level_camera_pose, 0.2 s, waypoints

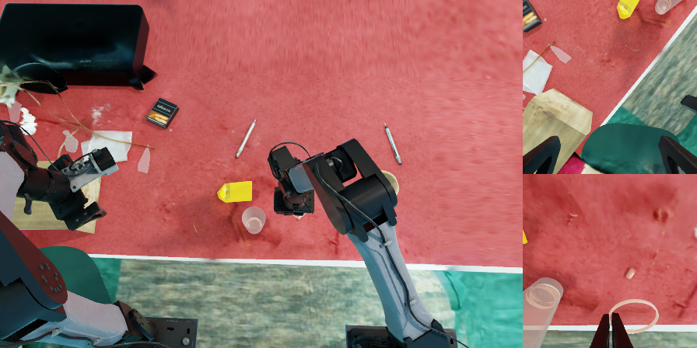R 83 1014 275, 0 100 -1, 100 0 -4, 4. L -355 757 234, 23 96 15, 57 -1 -82, 91. Camera 1105, 0 94 35, 100 0 0
R521753319500600499600500496004 L411689308523596515557499418091

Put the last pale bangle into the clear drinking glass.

R513737316485599499599515496000 L411689308523596515557499418092
